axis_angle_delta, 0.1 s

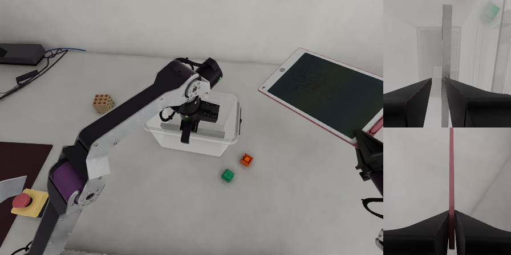R 334 -395 279, 97 26 2, 11 -36 -93, 6. L 411 -14 148, 21 -7 -97, -97 9 -22, 20. Camera 107 -37 635, 51 5 -86, 9 -100 0

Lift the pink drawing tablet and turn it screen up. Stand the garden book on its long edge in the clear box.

right position: 0.0 -0.8 -0.2; rotation: 0.94 0.33 0.09 9.6; gripper: 0.0
left position: -0.8 0.7 -1.0; rotation: 0.60 0.80 0.03 3.2; gripper: 2.8
